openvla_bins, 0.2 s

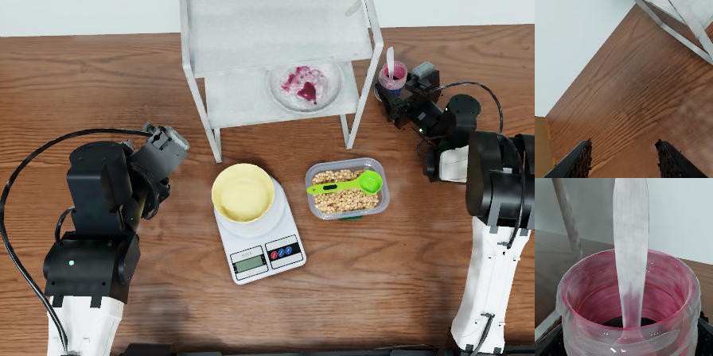R 266 -206 979, -53 -74 42, 85 -50 19, 58. L -196 -37 697, -7 -55 83, 66 60 45, 35. Camera 911, -3 -36 -93

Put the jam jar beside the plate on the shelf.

128 127 128 129 128 128 50 128 128 128 128 128 128 102
